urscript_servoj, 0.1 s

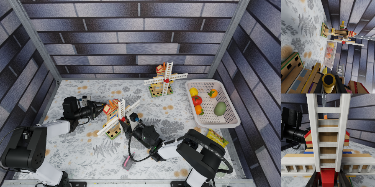R joints 51 95 29 67 4 4, 285 30 175, 68 74 1, 73 -68 -7, 30. L joints -4 93 41 30 49 -77, 392 148 144, 55 -80 -25, 20 -17 97, 18. Camera -120 -59 874, 64 0 -77, 0 -100 0
servoj([0.8942, 1.6516, 0.5046, 1.1659, 0.0677, 0.0687]) # right
rq_move(172) # right
servoj([-0.0738, 1.6274, 0.7135, 0.5282, 0.8543, -1.3360]) # left
rq_move(207) # left

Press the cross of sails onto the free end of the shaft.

servoj([0.9128, 1.6520, 0.5263, 1.1397, 0.1212, 0.0513]) # right
rq_move(255) # right
servoj([-0.0823, 1.6275, 0.7150, 0.5135, 0.8965, -1.3269]) # left
rq_move(255) # left
